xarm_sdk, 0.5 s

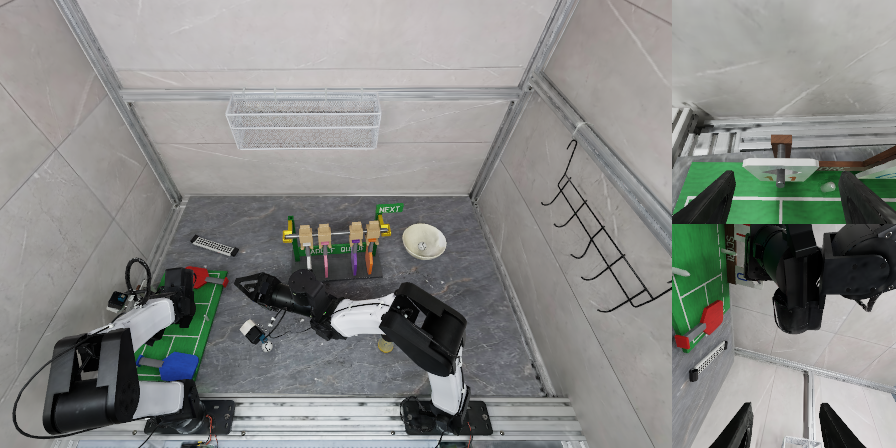R 250 183 199, 31 95 -6, -23 14 96, 49. L 204 481 90, 4 86 -50, 100 -5 0, 75. Camera -128 -44 890, 64 0 -77, 0 -100 0
right.set_servo_cartesian([249.6, 183.0, 199.2, 93.8, 14.9, 163.1])
right.set_gripper_position(446)
left.set_servo_cartesian([204.4, 481.1, 89.9, -179.5, -60.0, 87.0])
left.set_gripper_position(681)

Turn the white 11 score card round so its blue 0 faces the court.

right.set_servo_cartesian([249.7, 183.1, 199.0, 93.8, 14.9, 163.2])
right.set_gripper_position(453)
left.set_servo_cartesian([204.3, 494.1, 82.4, -180.2, -60.0, 86.9])
left.set_gripper_position(689)
